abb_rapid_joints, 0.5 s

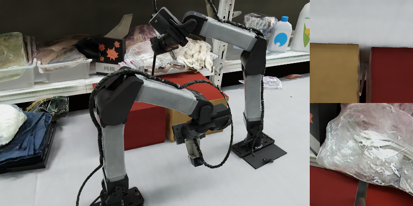R joints 55 102 119 -63 48 32, 345 -38 369, 87 -5 -49, 0 -100 9, 12. L joints -98 92 66 -59 -41 93, 71 7 127, 65 -14 -75, 17 98 -4, 46. Camera -494 426 687, 75 -41 -52, -48 -88 0
T_ROB_R: MoveAbsJ [54.7,102.1,118.9,-63.3,47.8,31.8], vmax, fine, tool0;
T_ROB_R: g_MoveTo 11.9;
T_ROB_L: MoveAbsJ [-97.6,92.2,65.9,-59.4,-41.2,93.3], vmax, fine, tool0;
T_ROB_L: g_MoveTo 46.0;

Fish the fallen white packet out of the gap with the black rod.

T_ROB_R: MoveAbsJ [54.9,102.1,118.8,-62.4,49.1,32.6], vmax, fine, tool0;
T_ROB_R: g_MoveTo 0.0;
T_ROB_L: MoveAbsJ [-97.8,92.5,65.6,-60.9,-41.9,93.8], vmax, fine, tool0;
T_ROB_L: g_MoveTo 45.0;
